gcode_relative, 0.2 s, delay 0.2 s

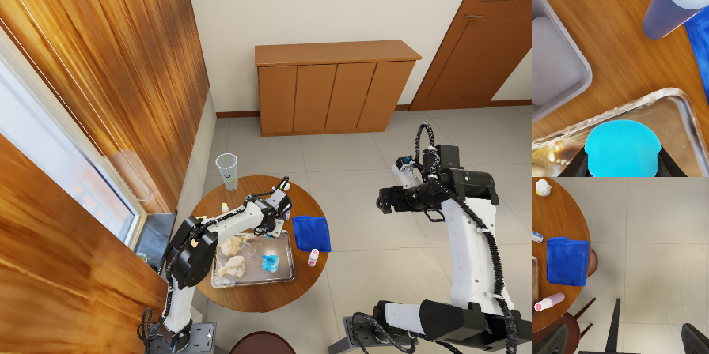R 272 -351 311, 46 2 -89, 3 -100 -1, 94. L 333 17 61, 25 -8 -97, -37 -93 -2, 45. Camera -100 26 871, 66 0 -75, -3 -100 -3

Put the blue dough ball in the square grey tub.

T2 G91 G1 X20.8 Y18.3 Z-4.7 A0.0 B-0.1 C-2.5 S43.4
